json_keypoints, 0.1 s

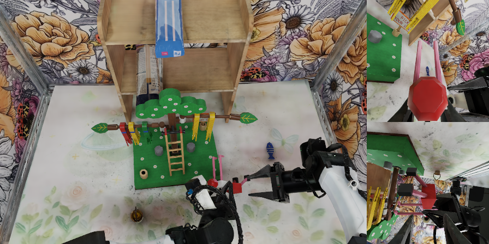R 244 -192 173, 7 86 -51, -99 -1 -16, 44. L 245 -112 166, 89 -40 -22, -12 -67 73, 34. Camera -8 14 926, 53 -2 -85, -2 -100 1
{"right": {"points": [234.9, -295.4, 233.6, 275.4, -192.1, 177.8, 212.0, -192.6, 167.8]}, "left": {"points": [138.4, -64.7, 192.8, 242.2, -130.2, 186.2, 248.5, -94.4, 146.8]}}

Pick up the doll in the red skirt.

{"right": {"points": [234.4, -296.1, 234.3, 275.2, -192.3, 179.7, 211.9, -192.5, 169.7]}, "left": {"points": [138.3, -64.8, 193.8, 242.8, -127.1, 183.9, 247.9, -97.8, 151.5]}}
